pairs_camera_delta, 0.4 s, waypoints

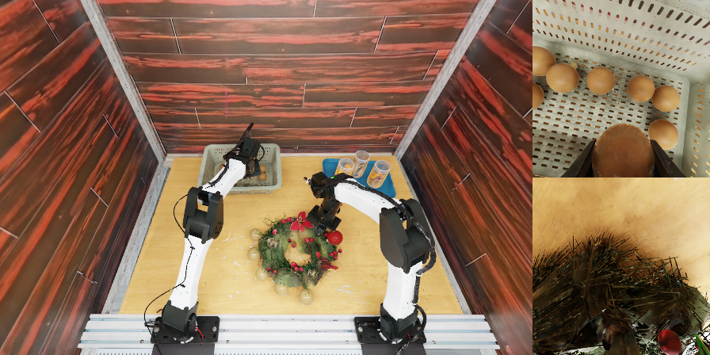R 186 201 903, -16 76 63, 79 48 -38, 0. L -78 -26 1079, -2 9 100, 96 -26 5, 48. Camera 892, -1 -64 -77

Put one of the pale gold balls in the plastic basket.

R: position x=+6 y=+18 z=+23 rotation rx=-0.5 ry=+1.5 rz=-1.8 grip=+1 | L: position x=+1 y=+0 z=+35 rotation rx=+2.2 ry=+0.7 rz=+0.2 grip=-6
